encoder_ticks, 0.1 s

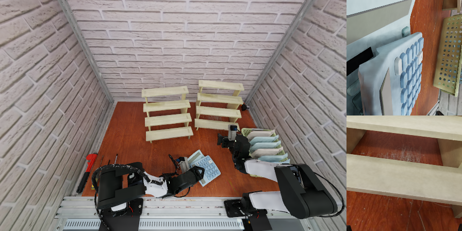R joints 3 83 19 41 7 0, 372 -278 91, 92 0 -39, 2 -100 4, 91. L joints -75 101 33 38 -16 -92, 153 -90 52, 47 -73 -49, 18 -47 86, 59. Camera -48 60 799, 63 0 -78, 0 -100 1
2081,2991,2268,2509,2128,2046,91,1193,3196,2425,2476,1867,997,59

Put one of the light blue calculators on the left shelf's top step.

2081,2991,2268,2509,2128,2046,91,1193,3203,2429,2479,1867,997,58
